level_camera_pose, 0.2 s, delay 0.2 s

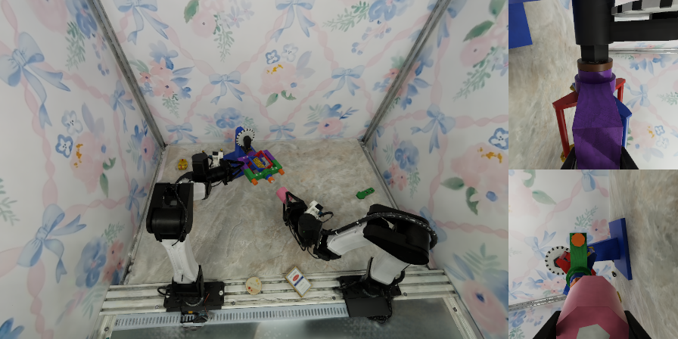R 135 724 427, -28 14 95, -10 98 -17, 46. L -52 697 569, 84 17 51, 15 -99 8, 28. Camera 859, 1 78 62, 100 -1 0
R534681357472514595490598483046 L487674392584517551515401508028

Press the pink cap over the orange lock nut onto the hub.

R530677358471506595477596487000 L487674392584517551515401508022
